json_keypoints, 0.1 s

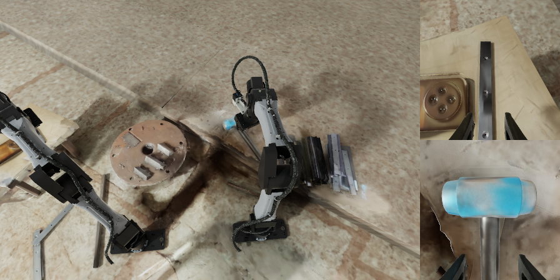R 378 -215 174, 29 13 -95, 39 -92 -1, 52. L 397 604 263, 54 44 -72, 63 -78 0, 32. Camera -182 -45 940, 55 -3 -84, -8 -100 -2
{"right": {"points": [343.1, -230.8, 288.2, 364.0, -181.9, 174.7, 392.1, -248.5, 174.2]}, "left": {"points": [332.0, 551.4, 349.3, 413.3, 583.7, 263.1, 380.2, 624.3, 263.0]}}

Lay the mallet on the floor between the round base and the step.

{"right": {"points": [343.0, -230.9, 285.8, 364.0, -182.5, 172.2, 391.7, -248.7, 171.8]}, "left": {"points": [332.5, 552.0, 348.9, 413.6, 584.5, 262.6, 381.0, 624.6, 262.5]}}
